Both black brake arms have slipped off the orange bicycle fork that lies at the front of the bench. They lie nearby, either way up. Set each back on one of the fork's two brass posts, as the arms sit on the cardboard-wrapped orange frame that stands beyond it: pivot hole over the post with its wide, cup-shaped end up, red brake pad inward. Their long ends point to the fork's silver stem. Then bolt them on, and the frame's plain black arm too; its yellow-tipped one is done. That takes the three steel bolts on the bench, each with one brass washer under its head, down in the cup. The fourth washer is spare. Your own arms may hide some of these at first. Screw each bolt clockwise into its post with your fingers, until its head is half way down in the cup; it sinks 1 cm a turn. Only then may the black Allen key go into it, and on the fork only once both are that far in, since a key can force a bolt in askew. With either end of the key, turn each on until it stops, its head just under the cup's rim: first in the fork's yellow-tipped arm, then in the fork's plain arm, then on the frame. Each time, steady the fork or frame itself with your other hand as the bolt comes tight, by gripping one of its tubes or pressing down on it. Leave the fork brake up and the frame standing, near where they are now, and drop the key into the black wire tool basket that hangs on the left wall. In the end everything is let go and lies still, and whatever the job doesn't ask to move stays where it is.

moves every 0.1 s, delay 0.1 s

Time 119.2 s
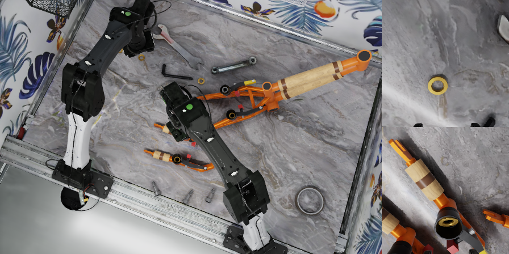C576 R499767313495600508583500555032 L460779386500599512595496530039

L496504499499500503500
L497500500
L498499500
L498499500
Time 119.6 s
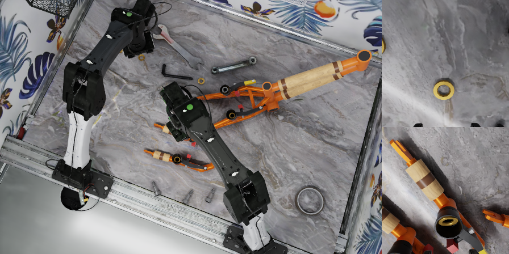C576 R499766313494600508583500555032 L459781386498599511596499530039

hold
hold
hold
hold
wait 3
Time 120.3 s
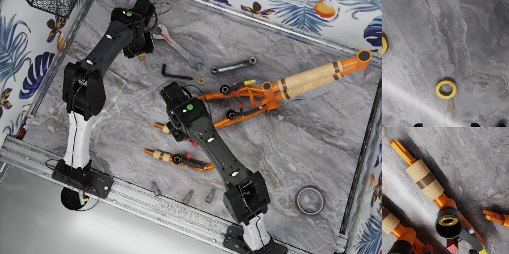C576 R499766313494600508583500555032 L458781385497599510596500530039

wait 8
L500505501
L500510502
L499519503
L499524503
L499527502
